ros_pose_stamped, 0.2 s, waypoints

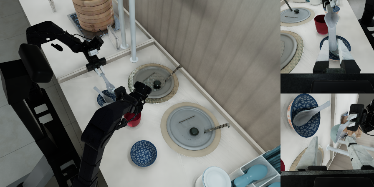R 323 -51 156, -8 89 -44, 6 45 89, 50. L 333 86 157, -7 -98 -18, -100 6 2, 17. Camera 113 -559 920, 33 47 -82, 81 -59 -1
right_pose: {position: {x: 0.3229, y: -0.0508, z: 0.1564}, orientation: {x: -0.007, y: -0.850, z: -0.525, w: 0.050}}
right_gripper: {position: 0.0501}
left_pose: {position: {x: 0.3331, y: 0.0862, z: 0.1570}, orientation: {x: 0.532, y: -0.556, z: 0.431, w: 0.471}}
left_gripper: {position: 0.0166}

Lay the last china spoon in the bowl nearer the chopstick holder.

right_pose: {position: {x: 0.3360, y: -0.0813, z: 0.1617}, orientation: {x: -0.042, y: -0.846, z: -0.529, w: 0.046}}
right_gripper: {position: 0.0628}
left_gripper: {position: 0.0000}
